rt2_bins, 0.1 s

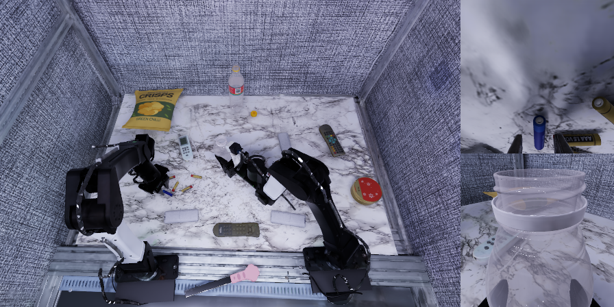R 392 43 68, 74 67 -5, 67 -74 0, 53. L 268 271 31, -11 -20 -97, 86 -51 0, 24. Camera -100 20 882, 51 0 -86, -5 -100 -3

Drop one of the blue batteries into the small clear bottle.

0 128 128 128 128 128 128 138 128 128 126 128 128 129 185
